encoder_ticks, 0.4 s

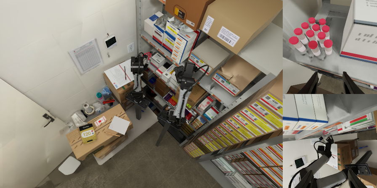R joints 20 64 106 -87 -16 60, 183 -48 431, 55 50 -67, -32 -62 -72, 60. L joints 33 106 31 35 26 20, 367 317 40, 82 1 -57, 1 -100 0, 43. Camera -493 -194 1407, 37 24 -90, 55 -84 0
2272,2776,3257,1059,1863,2736,60,2425,3259,2406,2451,2345,2276,43

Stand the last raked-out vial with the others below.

2272,2776,3257,1059,1863,2736,60,2444,3178,2367,2478,2354,2279,50
